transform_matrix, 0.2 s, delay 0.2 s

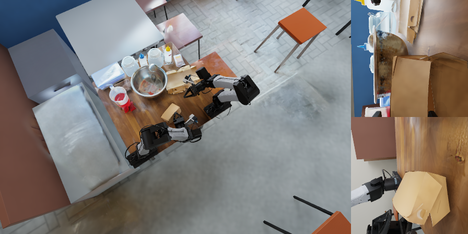R 153 -129 105, 6 94 -32, 0 -33 -95, 0. L 77 -8 86, 92 -25 -30, -31 -2 -95, 42. Camera -205 188 1128, 25 -17 -95, -55 -84 0
right matrix: 0.998 0.000 0.061 0.153 -0.058 -0.325 0.944 -0.129 0.020 -0.946 -0.324 0.105; gripper: 0.000
left matrix: -0.229 -0.314 0.921 0.077 -0.969 -0.016 -0.246 -0.008 0.092 -0.949 -0.301 0.086; gripper: 0.042

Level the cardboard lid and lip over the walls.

right matrix: 0.998 0.001 0.061 0.153 -0.057 -0.324 0.944 -0.129 0.021 -0.946 -0.323 0.105
left matrix: -0.181 -0.401 0.898 0.063 -0.977 -0.031 -0.211 -0.001 0.113 -0.916 -0.386 0.105; gripper: 0.000
